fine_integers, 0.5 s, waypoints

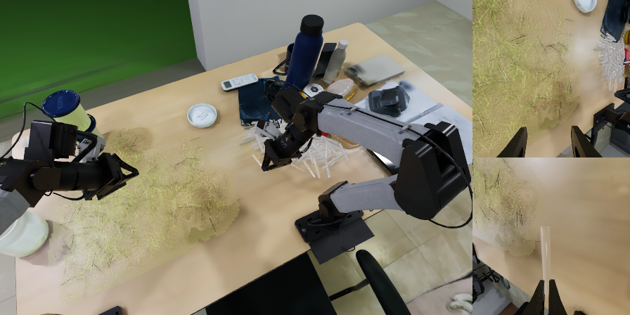R 186 -230 106, 4 52 -85, 6 -85 -52, 6. L 267 118 183, 19 -56 -81, -6 -83 56, 46. Camera -107 -8 742, 48 -21 -85, -42 -91 -1
18555,-23042,10609,-25916,-643,-759,642,26715,11807,18288,25338,-7,2605,4626

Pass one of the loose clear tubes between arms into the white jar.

21446,-8819,12353,-23039,64,-149,0,26088,3612,16069,22855,136,476,4614
